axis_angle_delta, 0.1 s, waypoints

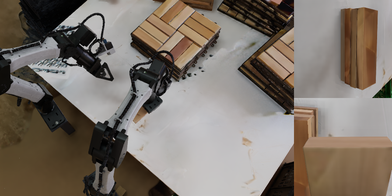R 337 -61 119, 1 1 -100, 9 -100 -1, 45. L 279 139 129, 34 -66 -67, 1 -71 70, 93. Camera 112 -355 1125, 22 30 -93, 80 -60 0

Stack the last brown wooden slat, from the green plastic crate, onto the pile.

right position: -0.3 4.1 -0.6; rotation: -0.29 0.36 -0.89 2.5; gripper: 3.2
left position: 0.0 0.0 0.0; rotation: 0.67 0.60 -0.44 0.4; gripper: 9.4
